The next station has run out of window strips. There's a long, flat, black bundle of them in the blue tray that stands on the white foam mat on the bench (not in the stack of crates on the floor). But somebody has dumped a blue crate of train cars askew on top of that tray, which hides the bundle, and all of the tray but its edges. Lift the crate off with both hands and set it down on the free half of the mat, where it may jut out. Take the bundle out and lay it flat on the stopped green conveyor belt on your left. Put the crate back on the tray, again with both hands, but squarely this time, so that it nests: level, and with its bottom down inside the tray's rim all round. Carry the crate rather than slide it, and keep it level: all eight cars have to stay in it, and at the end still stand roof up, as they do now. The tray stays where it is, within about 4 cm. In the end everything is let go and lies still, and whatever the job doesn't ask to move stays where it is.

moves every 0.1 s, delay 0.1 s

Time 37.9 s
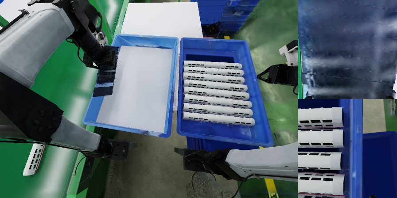C568 R619608314499588547599508487044 L446601330499599513600501500070

L461486500504506499500
L461486502504506499500
L461486504504506500500
L462487506504507500500
L462489507503507500500
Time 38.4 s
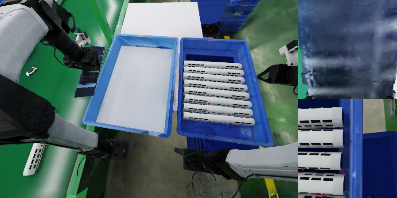C568 R619608314499588547599508487044 L427600330499599514600501499070

L462490506503506500500
L461489506503506500500
L461489505503506500500
L461490506503506500500
L462492505503506500500
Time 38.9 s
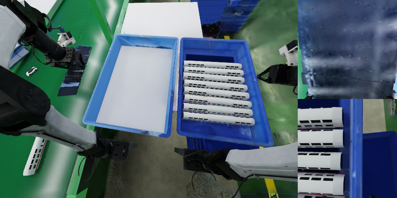C568 R619608314499588547599508487044 L407600332500599514600501497070

L465499505503505499500
L467505505503505499500
L473515505503505500500
L478521508504504500500
L485528509504504501500
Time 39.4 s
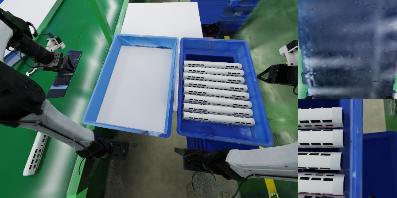C568 R619608314499588547599508487044 L393607331501599512600499495070

L490534509504503501500
L495538508504503501500
L496537509505502501500
L496535511506501502500
L495533512507501502500
